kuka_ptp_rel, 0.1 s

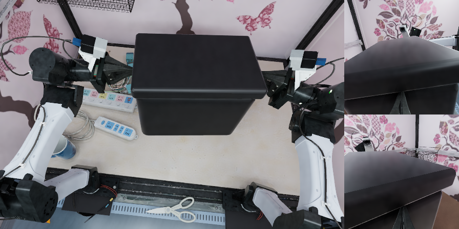R joints -13 63 56 31 -82 25, 274 -195 425, 35 94 5, 94 -35 -3, 0. L joints -1 66 60 35 84 -24, 241 127 435, 7 -100 4, -99 -7 -8, 0. Camera -82 0 841, 46 3 -89, 10 -99 2

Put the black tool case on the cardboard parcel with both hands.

R: PTP_REL {A1 0.78, A2 2.87, A3 3.05, A4 2.24, A5 0.29, A6 0.43}
L: PTP_REL {A1 -0.03, A2 2.21, A3 2.11, A4 0.14, A5 -0.10, A6 0.36}
